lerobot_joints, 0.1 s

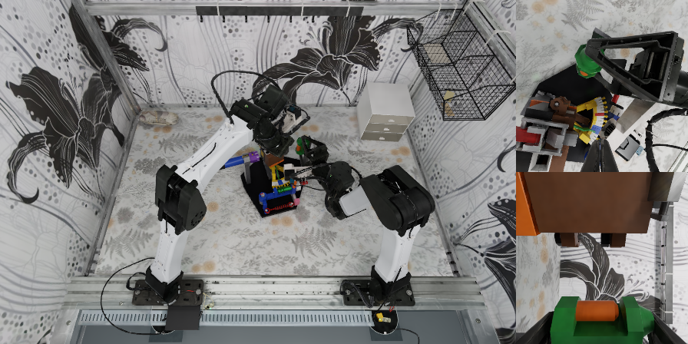R joints 23 113 35 78 -5 -91, 429 -107 148, 89 46 1, -2 1 100, 79. L joints -37 121 123 -66 17 2, 369 -35 209, 17 -46 -87, -71 -67 22, 0. Camera -125 39 903, 52 1 -86, 0 -100 -1
{"right_j1.pos": 23.2, "right_j2.pos": 112.6, "right_j3.pos": 35.1, "right_j4.pos": 77.9, "right_j5.pos": -4.6, "right_j6.pos": -90.8, "right_grip.pos": 86, "left_j1.pos": -37.2, "left_j2.pos": 121.5, "left_j3.pos": 123.0, "left_j4.pos": -66.3, "left_j5.pos": 17.5, "left_j6.pos": 2.1, "left_grip.pos": 0}

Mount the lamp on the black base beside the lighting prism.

{"right_j1.pos": 24.8, "right_j2.pos": 112.1, "right_j3.pos": 35.6, "right_j4.pos": 77.1, "right_j5.pos": -4.9, "right_j6.pos": -90.8, "right_grip.pos": 94, "left_j1.pos": -37.2, "left_j2.pos": 121.5, "left_j3.pos": 123.0, "left_j4.pos": -66.3, "left_j5.pos": 17.5, "left_j6.pos": 2.1, "left_grip.pos": 0}
